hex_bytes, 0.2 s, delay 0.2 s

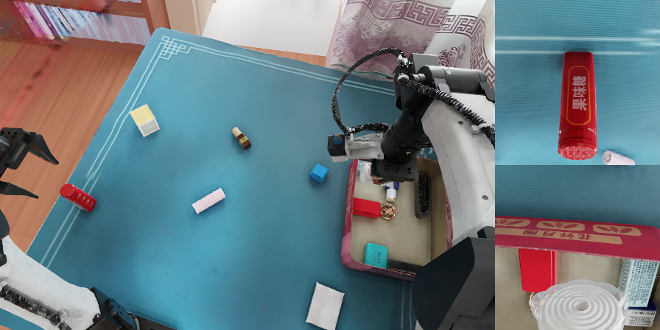R 253 584 256, 0 100 -3, 15 3 99, 36. L -384 567 236, 36 93 -10, 28 -1 96, 67. Camera 699, 0 91 42, 100 0 0

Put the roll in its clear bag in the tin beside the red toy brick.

7DA80181F803802824BCA800800800800800800467
